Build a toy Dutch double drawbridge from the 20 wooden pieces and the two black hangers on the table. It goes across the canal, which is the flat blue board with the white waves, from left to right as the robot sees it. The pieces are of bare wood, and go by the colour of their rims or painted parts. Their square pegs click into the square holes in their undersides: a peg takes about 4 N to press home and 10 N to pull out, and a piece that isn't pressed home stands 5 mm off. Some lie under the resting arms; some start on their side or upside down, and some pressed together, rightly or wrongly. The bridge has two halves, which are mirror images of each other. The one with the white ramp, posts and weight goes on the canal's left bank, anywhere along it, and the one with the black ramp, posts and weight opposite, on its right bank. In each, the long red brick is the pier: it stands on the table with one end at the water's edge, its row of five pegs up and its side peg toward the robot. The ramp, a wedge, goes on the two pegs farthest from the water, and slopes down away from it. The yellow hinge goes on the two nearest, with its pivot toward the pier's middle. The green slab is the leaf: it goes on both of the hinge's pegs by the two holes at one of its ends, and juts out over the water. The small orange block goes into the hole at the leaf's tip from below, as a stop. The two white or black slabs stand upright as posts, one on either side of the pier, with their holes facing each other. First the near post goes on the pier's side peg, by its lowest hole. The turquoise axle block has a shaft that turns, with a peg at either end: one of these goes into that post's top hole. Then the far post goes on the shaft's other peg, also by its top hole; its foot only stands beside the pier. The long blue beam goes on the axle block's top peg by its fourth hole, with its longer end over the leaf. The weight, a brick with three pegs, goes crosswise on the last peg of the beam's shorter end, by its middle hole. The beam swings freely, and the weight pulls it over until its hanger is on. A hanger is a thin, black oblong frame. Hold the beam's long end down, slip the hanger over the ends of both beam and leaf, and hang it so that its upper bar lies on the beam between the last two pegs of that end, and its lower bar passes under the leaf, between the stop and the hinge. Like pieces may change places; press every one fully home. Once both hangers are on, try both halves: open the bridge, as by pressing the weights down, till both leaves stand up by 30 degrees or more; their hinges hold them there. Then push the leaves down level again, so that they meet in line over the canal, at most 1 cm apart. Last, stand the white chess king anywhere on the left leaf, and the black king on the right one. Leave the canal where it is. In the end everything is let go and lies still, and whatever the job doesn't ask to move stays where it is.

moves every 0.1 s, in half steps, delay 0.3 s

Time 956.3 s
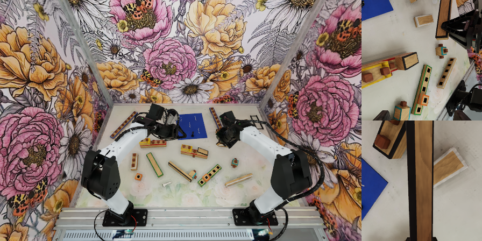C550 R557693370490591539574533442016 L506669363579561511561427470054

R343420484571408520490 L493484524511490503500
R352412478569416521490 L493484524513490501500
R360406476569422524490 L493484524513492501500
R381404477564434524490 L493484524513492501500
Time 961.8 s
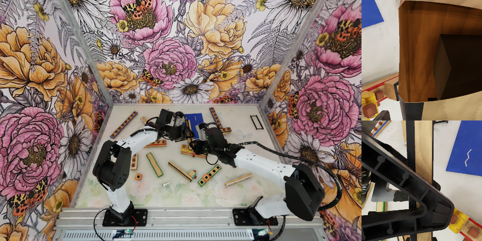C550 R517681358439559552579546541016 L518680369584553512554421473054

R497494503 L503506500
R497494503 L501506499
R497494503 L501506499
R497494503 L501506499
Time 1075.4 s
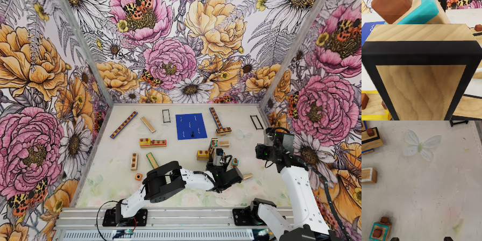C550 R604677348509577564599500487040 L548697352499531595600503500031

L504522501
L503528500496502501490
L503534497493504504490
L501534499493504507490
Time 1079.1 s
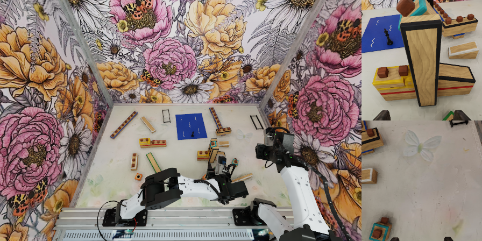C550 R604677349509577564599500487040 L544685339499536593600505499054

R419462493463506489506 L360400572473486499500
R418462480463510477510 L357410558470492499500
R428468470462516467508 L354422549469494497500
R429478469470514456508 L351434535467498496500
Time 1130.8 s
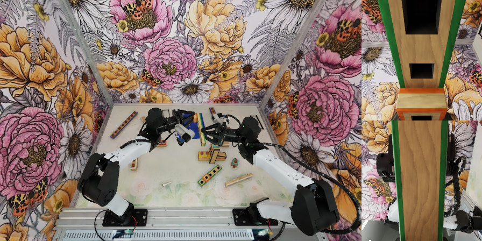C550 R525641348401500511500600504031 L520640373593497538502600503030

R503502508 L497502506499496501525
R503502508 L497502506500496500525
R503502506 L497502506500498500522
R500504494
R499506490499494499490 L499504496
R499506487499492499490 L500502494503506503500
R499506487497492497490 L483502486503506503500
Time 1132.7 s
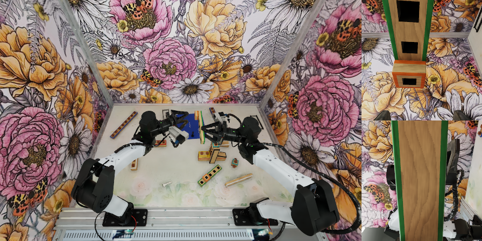C550 R525641351401499517501600506031 L511642372591498542502600500054

R497506483496490499490 L493488476507510501500
R497506486496492499490 L493488479507510501500
R497506489496492499490 L493488479507510501500
R499506490496494499490 L494488477507510501500
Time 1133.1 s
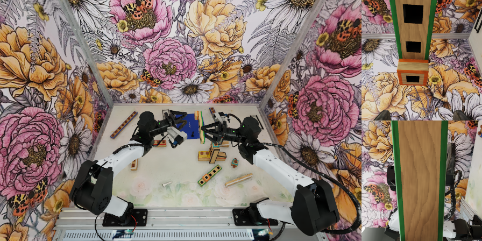C550 R525641351401499517500600506031 L511642371591498542502600500054

R499506490496494499490 L493488479507510501500
R500506492496494499490 L493488479507510501500
R500506492496496499490 L493488479507510501500
R499506493496496499490 L493488479507510501500
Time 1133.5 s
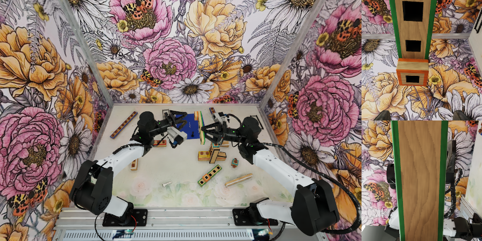C550 R525641350401500516500600506031 L511642371591498542502600500054

R499506493496496499490 L493488479507508501500
R499506493496496499490 L494490480507508501500
R499506493496496499490 L497492483506506503500
R500506492496496499490 L500500489503506503500
R500506492496496499490 L500502492
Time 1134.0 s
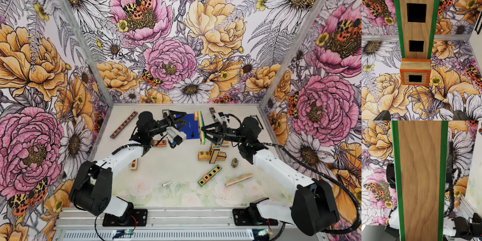C550 R525641350401500515500600506031 L510640370592497540503600502054

R500506492496496499490 L499502493
R500506492496496499490 L499502493
R500506492496496499490 L499502493
R499506493496496499490 L499500493
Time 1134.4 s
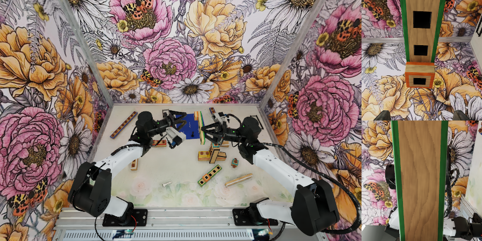C550 R525641350401500515500600506031 L510640369592497539503600502054

R499504493 L499500493
R499502496 L497502494
L499502493
L499500493
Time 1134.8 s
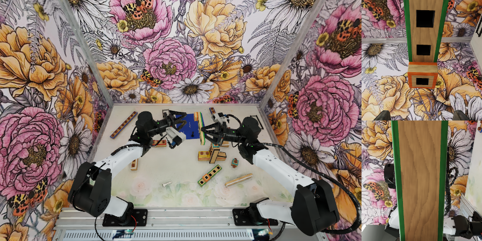C550 R525641350401500515501600505031 L510640369592497539503600502054

L499502493
L499502493
R493510516509504492490 L493466493
R486518534518508484490 L487430490
R474538559535512468490 L477380480
R463552579551516455490 L470344467
R464572578560512441490 L485360442483498497500
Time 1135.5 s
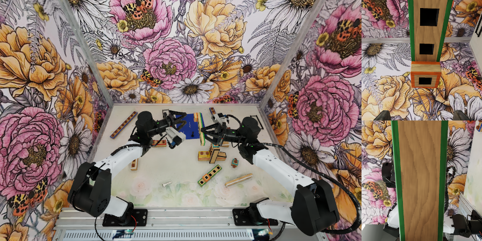C550 R525643350401503514504600506031 L509638369592498539502600500054

R470590569562506429490 L500398426456496496500
R480600554564496422490 L523472427425488490500
R487604541562486418490 L538520434405482487500
R497602525558474417490 L540566446394472484500
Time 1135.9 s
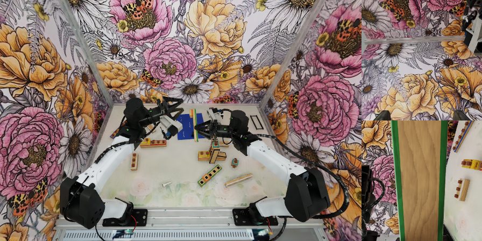C550 R518652361405522522528592528031 L506610362592492539507600504054

R504600513554466415490 L533586456391464484500
R513594501548456418490 L521604459394456484500
R517590489544450420490 L513612456397450484500
R526584480538442422490 L499618450402444481500
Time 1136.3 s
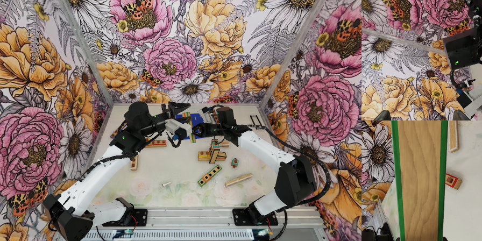C550 R516666367417550524554563555031 L515611347590501544517591462054

R530580473534436424490 L489620446408438479500
R535572468527430428490 L472620443417430473500
R540566463523426429490 L462616445427424469500
R543558458517424435490 L449614449439420462500
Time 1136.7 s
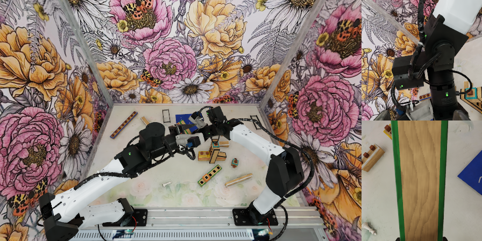C550 R517679365435574518554528579031 L520628334582520554533561428054

R544554456511424438490 L444610455451418456500
R545546458506430446490 L449614463465420448500
R543540461500436452490 L459610470478422441500
R537544466497450463490 L480610491489436446500
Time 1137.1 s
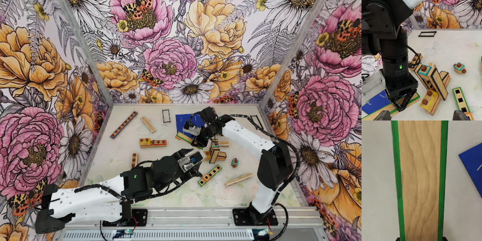C550 R521687361456590508527504596031 L518649319568532566559529425054

R528546472496464473490 L501608510496450456500
R521536479494478480490 L508600528500466466500
R517528480493488487490 L514592534501478473500
R511522483492494489490 L506582534503488477500
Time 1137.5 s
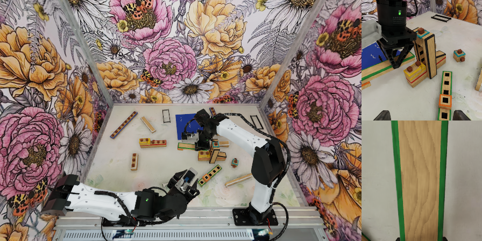C550 R525692358471596502500498600031 L515672313553528580581510442054

R510520482492498491490 L500576534504492482500
R509518483492500491490 L499540521504496484500
R509518483490500493490 L507506510504500487500
R509516483490500493490 L513482501504504490500
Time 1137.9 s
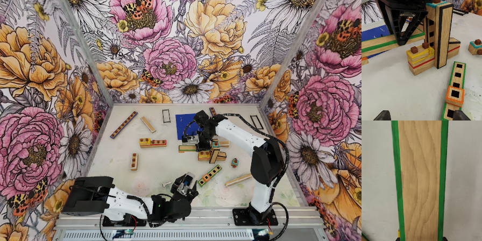C550 R526693358473596502495496600031 L515691318547525585587504450054

R509516483490500493490 L508490500504504499500
R509516483490500493490 L503502500504504507500
R507516484490500493490 L500508500504502510500
R507516484490500493490 L499510501506502511500
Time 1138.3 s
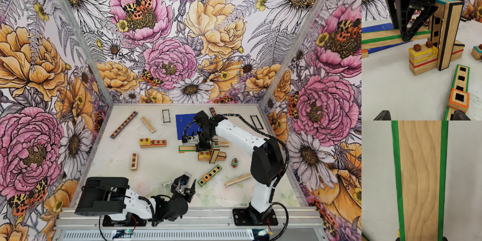C550 R526694358474596502495497600031 L515691319549521585587496451054

R507514484490500493490 L497510500504502513500
R506512486492500494490 L497512500504502513500
R506510486492500494490 L496514501504502516500
R506510486493500496490 L496516501504502516500
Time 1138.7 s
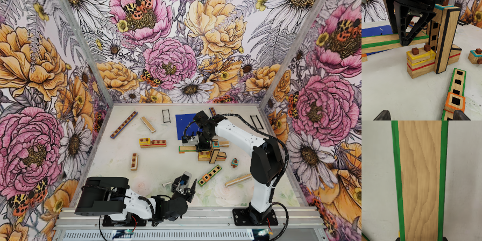C550 R526694358474597501495498600031 L516690319549519585587494451054

R506510486493500496490 L496516501504502516500
R506510486493500496490 L496516501504502516500
R504510487493500496490 L496516501504502516500
R504508487493500496490 L496514501504502516500
R504508487493500496490 L497514500503502514500
R504508487493500496490 L497514500501502510500
R503508489493500496490 L497514500501502510500
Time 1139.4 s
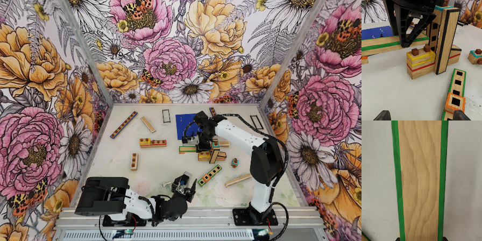C550 R526695358475597501495498600031 L516690319549519585587496451054

R504508490494500494490 L497514500501500510500
R503506492496500496490 L497512500500500508500
R503502494 L499512499501500507500
R503502494 L499510499501500507500
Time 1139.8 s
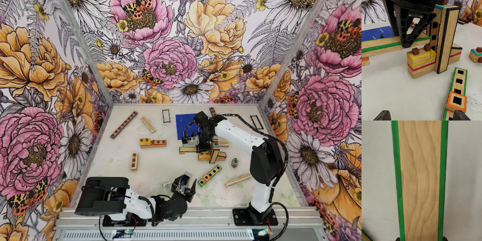C550 R527695357476597499495499600031 L516690319549520585587497450054

R501502496 L499510499501500507500
R501502496 L497508500501500507500
R504502496 L497508500501500507500
R510504496499504496490 L499508499501500507500
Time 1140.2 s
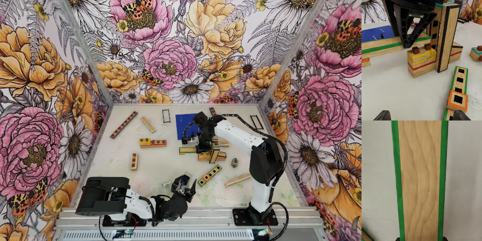C550 R527695357476597499494500600031 L516691319549520585587498450054

R516506496500506492490 L499508499501500507500
R518506496500506492490 L497508500501500507500
R518504496503508492490 L497508500501500507500
R520502494503508492490 L499508499501500507500
R517496497503508494490 L499508499501500507500
R511492500503506497490 L497508500501500507500
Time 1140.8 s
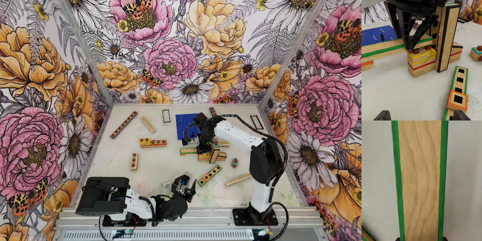C550 R528697356479598499495500600031 L516691319549520585587498450054

R511490500503506497490 L497508500501500507500
R510490499503506497490 L499508499501500507500
R511490500503506497490 L499508499501500507500
R510490499503506497490 L499508499501500507500
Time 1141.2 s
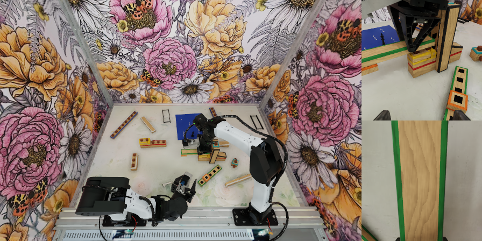C550 R529698356481598499496500600031 L516691319549520585587498450054

R510490499503506497490 L497508500501500507500
R510490499503506497490 L499508499501500507500
R510490499501506499490 L497508500500500506500
R510490499 L497508500
R508490497 L499508499
R508490497 L499506499
R508490497 L499506499
R508490497 L500506500
R508490497 L500506500
R507490499 L500506500
R506490500 L500506500
R503490500 L500504500
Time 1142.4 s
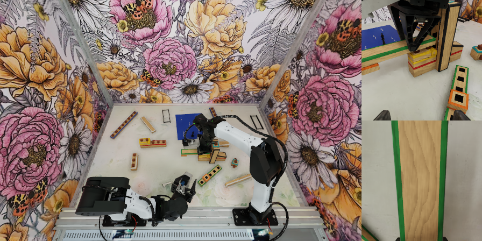C550 R530698356482598499497500600031 L516691319549520585587498450054

R501490499 L500504500
R501490499 L500504500
R501490499 L500504500
R500490500 L500504500
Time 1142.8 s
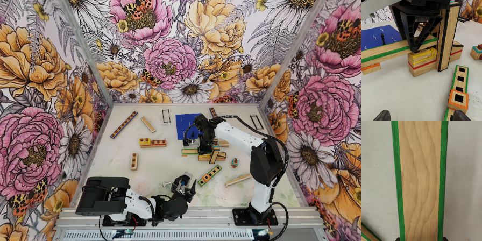C550 R530698355482598500498500600031 L515691319549521585587499450054

R500490500
R500490500
R501490501
R501490501
R500490500
R499492501
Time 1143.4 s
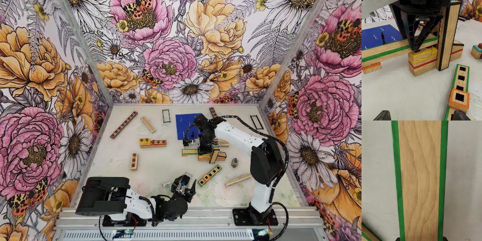C550 R530698355482598500498500600031 L515692319549521585587499450054

R499492501
R499492501
R499492501
R499498501
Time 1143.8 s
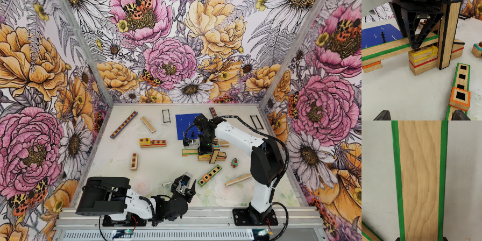C550 R530698355482598500498500600031 L515692319548521585587500450054

R499502501500498500490
R499504501
R499506501
R500508500
R500508500499498499490
R500508500
R499506501
R499506501
R500506503
R500506503
R500506503
R499506501
R499506501
R499506501
R499506501
R499506501
R499506501
R500506503
R500506503
R499506501
R499506501
R499506501
R500506503
R499506501
R499506501
R499506501
R499506501
R499506501
R499506501
R500506503
R500504503
R499504501
R497502506500504500490
R497500511503510500490
R496502513503510500490
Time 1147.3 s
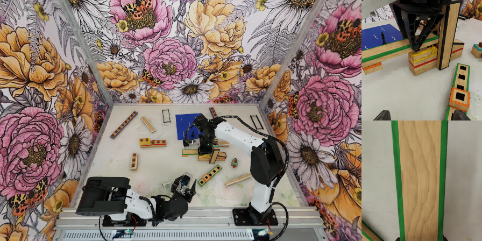C550 R531698355483599500498500600031 L515692319549521585587500450054

R496502513503508500490
R496502510503498500490
R496500507503490500490
R496498507504494501490
R496496507504498501490
R497496508
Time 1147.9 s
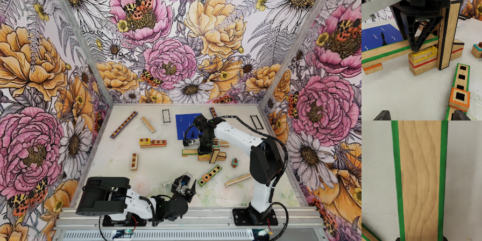C550 R531699356484599499498500600031 L515692319549521585587500450054

R497496508
R497496508
R496494507
R496496507
R496496507
R497496508
R497496508
R497496508
R496496507
R496496507
R496496507
R497496508
R499496507
R499496507
R496496507
R497496506
R496496507
R496496507
R497496506
R499496507
R499496507
R499496507
R496496507
R496496507
R499502504501500501490
R501506501
R504524493496502499490
R509540486490500496490
R514552477484500493490
R518562473480500489490
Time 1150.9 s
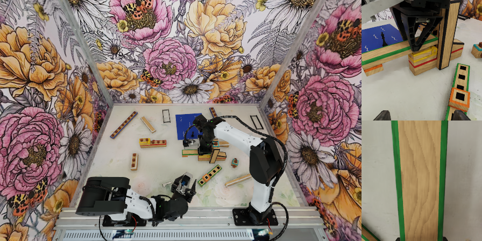C550 R531700356484599499497500600031 L515692319549521585587500450054

R521568468484500487490
R523572466487500487490
R523566466483502491490
R524562470476502496490
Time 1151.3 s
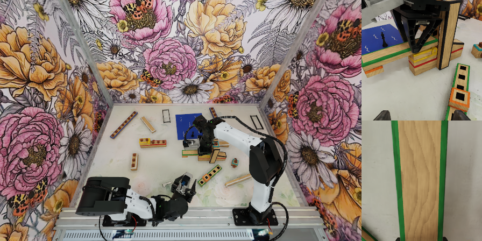C550 R530701356483599499497501600031 L515692319549521585587500450054

R523564472469502489490
R518564470466502483490
R520566469472500477490
R523568466482500473490
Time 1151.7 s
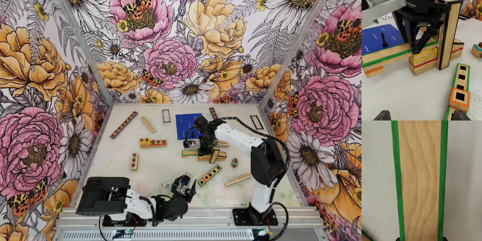C550 R531701355482598500497500600031 L515692319549521585587500450054

R524566465484500482490
R526566466484502487490
R518548476489502491490
R511528489494502494490
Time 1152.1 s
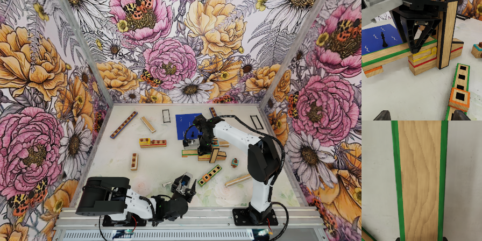C550 R530701356484599497497503600031 L515692319549521585587500450054

R506512494497502497490
R500496503503502500490
hold
hold
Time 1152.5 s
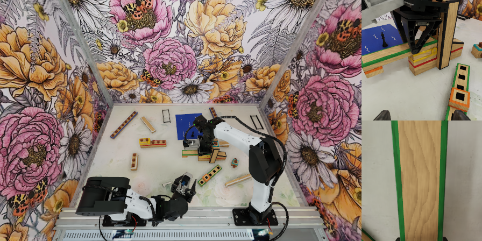C550 R530701356483598498497501600031 L515692319549521585587500450054

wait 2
R501498501503502500526
R501498501503502500526
R503498500500500500522
R503498494
R503498492
R501498490
R504468493
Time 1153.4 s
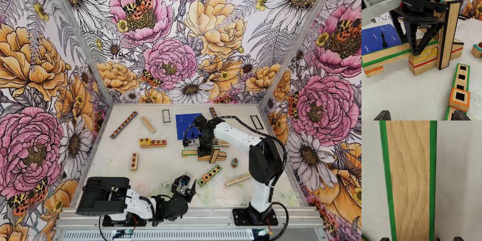C550 R530701357483598501498499600056 L515692319549521585587500450054

R509440494
R494408517504502516500
R482392532511504528500
R473382558521506544500
R463368576527506555500
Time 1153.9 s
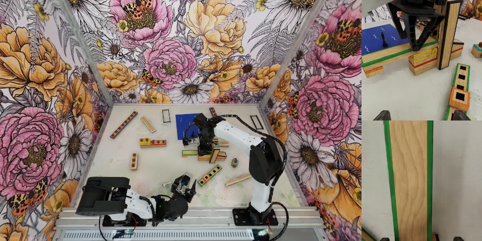C550 R529695359482598502498497600056 L515692319549521585587500450054

R490378600528516557500
R517392619527526555500
R560424620517536545483
R585444619511542537483
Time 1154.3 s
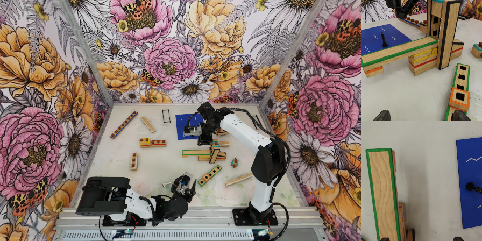C550 R527680370463592515505486599056 L515692319549521585587500450054

R599466608506544531482
R604488599499546527490
R614510587493546524495
R621516580491546523500
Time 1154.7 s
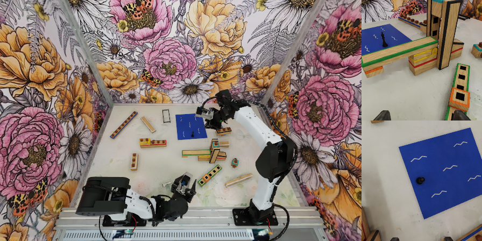C550 R543670389455583532531481593035 L515692319549521585587500450054

R628518570493546521500
R633514563494548520500
R636516554494548520500
R637520547496548521500
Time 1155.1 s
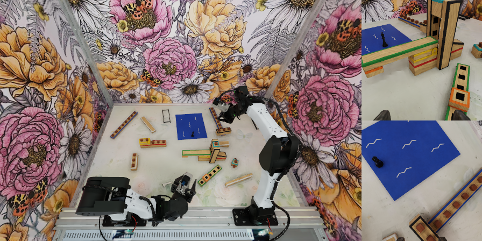C550 R565675401459583539556488582030 L515692319549521585587500450054

R640526539496548518500
R643530533496548518500
R643536524496548516500
R644540520497550514500
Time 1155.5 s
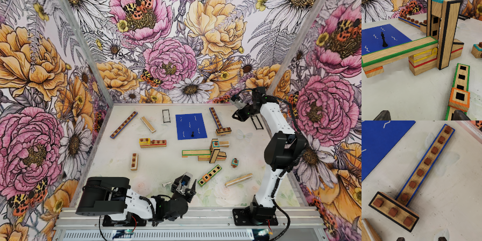C550 R590679406467583546577495564030 L515692319549521585587500450054

R640552513496552510500
R637564507493556504500
R619582503490554499500
R605596500487550496500
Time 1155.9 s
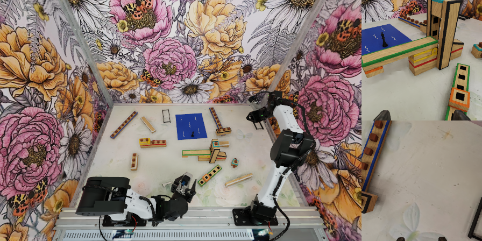C550 R615686408476583550591502541030 L515692319549521585587500450054

R571598512490538496500
R549590524496528496500
R530560524500518497500
R518534518504510499500
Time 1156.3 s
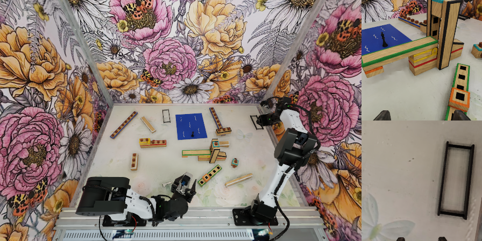C550 R631698407490587548598502518030 L515692319549521585587500450054

R510512513504506499500
R506506511
R504508507
R501508507
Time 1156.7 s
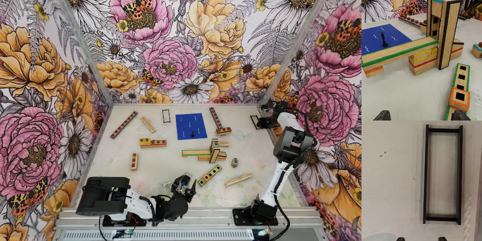C550 R634704409495588547599500511030 L515692319549521585587500450054

R501508507
R501508507
R501508507
R501508507
R501508507
R500508506
R500508506
R500508506
R500508506
R500508506
R500508506
R500508503
